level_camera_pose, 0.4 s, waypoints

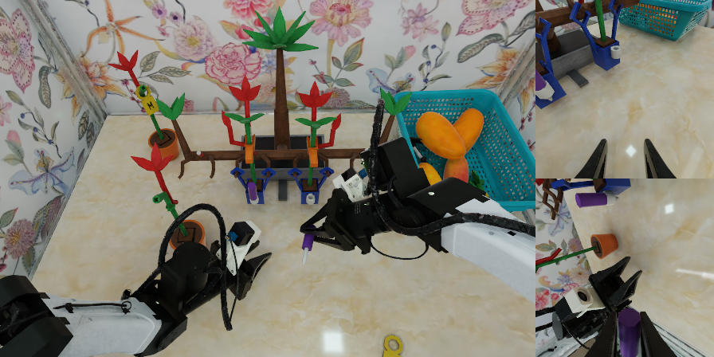R 48 544 280, -75 65 13, 61 75 -24, 16. L -50 634 285, 69 38 62, 67 0 -75, 34. Camera 710, -4 80 59, 100 5 0
R512636320425565513561575476016 L487658321569538562567500425034

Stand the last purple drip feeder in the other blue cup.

R514633330437558552573567514000 L488657322569536563568500426035
